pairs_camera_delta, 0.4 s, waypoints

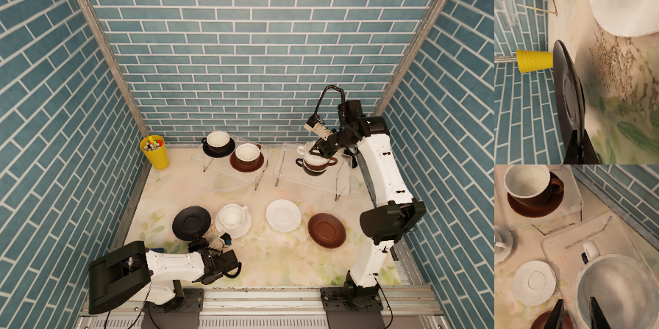R 249 -55 816, -42 19 89, 69 -57 45, 27. L -192 279 840, -40 -38 83, 19 86 48, 3. Camera 892, 0 -65 -76

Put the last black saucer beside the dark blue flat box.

R: position x=+1 y=+2 z=+4 rotation rx=-0.4 ry=-0.3 rz=-0.2 grip=+1 | L: position x=-21 y=+19 z=+22 rotation rx=+1.3 ry=-4.5 rz=-1.1 grip=-3
